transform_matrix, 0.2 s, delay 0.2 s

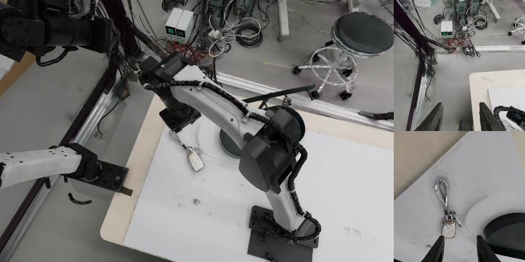R 197 52 106, -3 -8 -100, 79 -61 2, 40. L 299 261 313, 70 -3 -71, -7 -100 -3, 43. Camera -32 -50 704, 35 9 -93, 26 -96 0
right matrix: 0.609 0.792 -0.034 0.197 0.789 -0.610 -0.076 0.052 -0.081 0.020 -0.997 0.106; gripper: 0.040
left matrix: 0.707 -0.073 0.704 0.299 -0.070 -0.997 -0.033 0.261 0.704 -0.026 -0.710 0.313; gripper: 0.043

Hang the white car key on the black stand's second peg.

right matrix: 0.563 0.822 -0.081 0.176 0.811 -0.569 -0.137 0.050 -0.159 0.011 -0.987 0.073
left matrix: 0.697 -0.059 0.715 0.301 -0.064 -0.998 -0.020 0.262 0.714 -0.032 -0.699 0.315; gripper: 0.044
